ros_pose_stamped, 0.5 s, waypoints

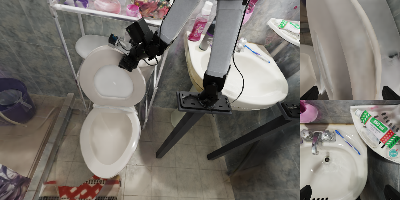R 276 -181 314, 47 -1 -88, -2 -100 0, 95. L 232 557 -22, 47 51 -72, 88 -29 37, 83. Camera -314 519 449, 56 -14 -81, -1 -99 17
right_pose: {position: {x: 0.2763, y: -0.1806, z: 0.3144}, orientation: {x: 0.970, y: -0.009, z: 0.244, w: 0.001}}
right_gripper: {position: 0.0946}
left_pose: {position: {x: 0.2315, y: 0.5570, z: -0.0220}, orientation: {x: -0.714, y: -0.592, z: -0.370, w: 0.050}}
left_gripper: {position: 0.0828}

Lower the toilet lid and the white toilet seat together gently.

right_pose: {position: {x: 0.2762, y: -0.1806, z: 0.3145}, orientation: {x: 0.970, y: -0.009, z: 0.244, w: 0.001}}
left_pose: {position: {x: 0.1576, y: 0.5681, z: -0.0440}, orientation: {x: -0.660, y: -0.632, z: -0.404, w: 0.045}}
left_gripper: {position: 0.0556}
